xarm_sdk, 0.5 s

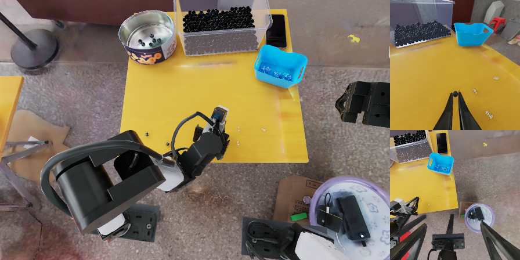R 267 -279 318, 45 -1 -89, -3 -100 -1, 92. L 312 -30 46, 82 -37 -43, -38 -92 5, 7. Camera 55 -5 713, 32 8 -94, 12 -99 -4
right.set_servo_cartesian([267.2, -278.9, 317.5, -179.4, -26.9, -2.2])
right.set_gripper_position(849)
left.set_servo_cartesian([312.4, -30.5, 46.3, 173.6, -64.2, -16.9])
left.set_gripper_position(68)

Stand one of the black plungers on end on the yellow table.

right.set_servo_cartesian([267.2, -278.8, 317.6, -179.4, -26.9, -2.1])
left.set_servo_cartesian([321.7, -32.4, 21.2, 176.2, -63.1, -17.3])
left.set_gripper_position(34)
